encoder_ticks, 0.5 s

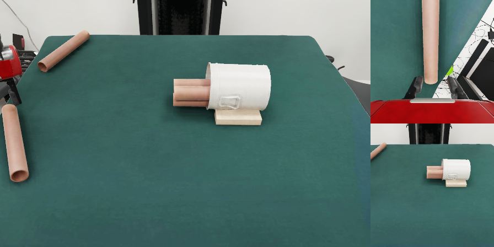R joints -37 -17 -4 70 -1 37 34, 631 -324 44, 0 -1 -100, 46 -89 1, 41. Camera 1063 0 404, -73 3 -68, 0 100 3
1623,1860,2004,2847,2042,2468,2440,41

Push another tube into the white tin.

1624,1894,2005,2822,2041,2459,2445,39
